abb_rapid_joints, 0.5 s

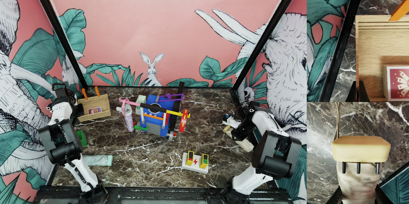R joints -20 95 69 -59 0 -61, 287 -412 87, 6 -3 -100, 64 -77 6, 40. L joints 23 106 83 -37 4 10, 417 501 118, 45 16 -88, 29 -96 -2, 3. Camera -122 55 888, 63 0 -77, 0 -100 1
T_ROB_R: MoveAbsJ [-19.6,95.1,68.6,-59.5,0.3,-60.6], vmax, fine, tool0;
T_ROB_R: g_MoveTo 40.1;
T_ROB_L: MoveAbsJ [23.4,106.3,83.0,-37.4,4.0,9.5], vmax, fine, tool0;
T_ROB_L: g_MoveTo 3.4;

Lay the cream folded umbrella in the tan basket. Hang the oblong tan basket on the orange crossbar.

T_ROB_R: MoveAbsJ [-10.8,77.6,59.2,-60.8,3.0,-57.3], vmax, fine, tool0;
T_ROB_R: g_MoveTo 0.0;
T_ROB_L: MoveAbsJ [24.0,89.9,73.9,-42.3,4.2,13.5], vmax, fine, tool0;
T_ROB_L: g_MoveTo 0.0;
